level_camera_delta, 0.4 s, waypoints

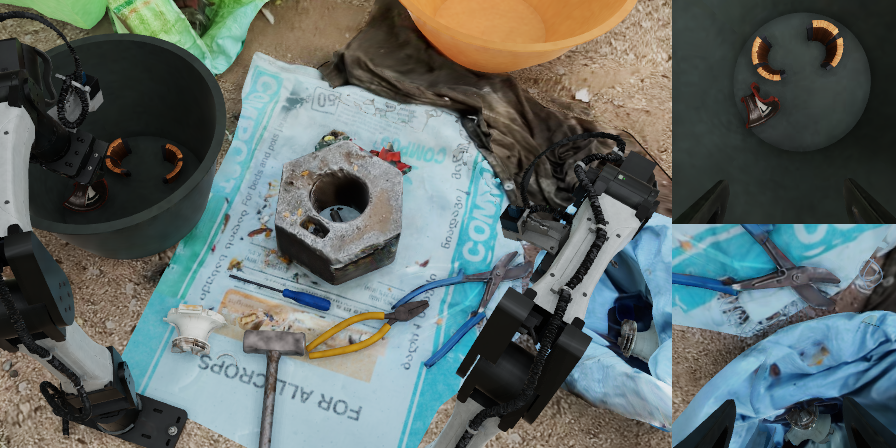R 330 916 421, -1 100 5, 59 -4 81, 77. L -396 854 582, 2 96 29, 93 8 -35, 81. Camera 1051, 0 87 49, 100 0 0

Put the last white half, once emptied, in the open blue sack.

R366419496518503498501 L537436496520450489501
